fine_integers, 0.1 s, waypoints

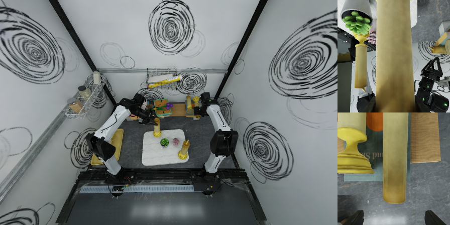R 434 -306 206, 43 -3 -90, -6 -100 0, 74. L 290 38 294, -11 -78 -62, 98 -18 4, 40. Camera -110 -40 885, 63 -1 -78, -1 -100 0
43383,-30557,20609,30469,-857,6928,7425,29009,3830,29363,18562,15183,-8569,4022

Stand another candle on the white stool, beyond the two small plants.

43424,-30485,20679,30469,-957,6824,7422,28607,3632,29363,18157,15130,-9359,2446
